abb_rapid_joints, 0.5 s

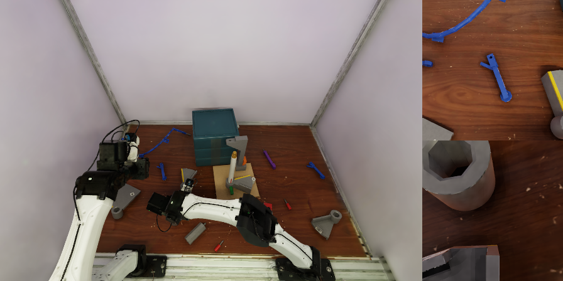R joints 72 138 117 -57 30 90, 225 165 42, 51 4 -86, -28 -94 -21, 6. L joints -2 59 70 -56 -1 0, 280 304 270, 70 0 -71, 0 -100 0, 61. Camera -110 35 874, 64 1 -77, 2 -100 0
T_ROB_R: MoveAbsJ [72.3,137.9,116.9,-57.3,29.6,89.6], vmax, fine, tool0;
T_ROB_R: g_MoveTo 5.8;
T_ROB_L: MoveAbsJ [-2.0,58.8,69.8,-55.9,-0.8,0.1], vmax, fine, tool0;
T_ROB_L: g_MoveTo 60.7;

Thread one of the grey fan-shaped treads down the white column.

T_ROB_R: MoveAbsJ [73.1,110.9,82.2,-29.0,35.4,96.7], vmax, fine, tool0;
T_ROB_R: g_MoveTo 0.0;
T_ROB_L: MoveAbsJ [-1.9,58.8,70.0,-55.9,-0.8,0.1], vmax, fine, tool0;
T_ROB_L: g_MoveTo 61.7;
